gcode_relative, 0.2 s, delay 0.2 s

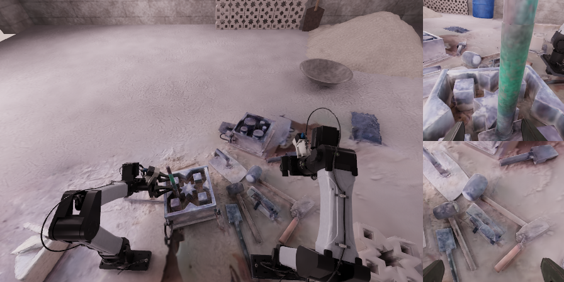R 276 -348 343, 46 3 -89, 3 -100 -2, 92. L 281 153 181, 12 -99 -11, -99 -13 10, 55. Camera -101 -61 922, 66 4 -75, 4 -100 -2

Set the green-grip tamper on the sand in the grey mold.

T2 G91 G1 X-4.3 Y9.2 Z6.0 A0.2 B-1.6 C2.5 S56.0
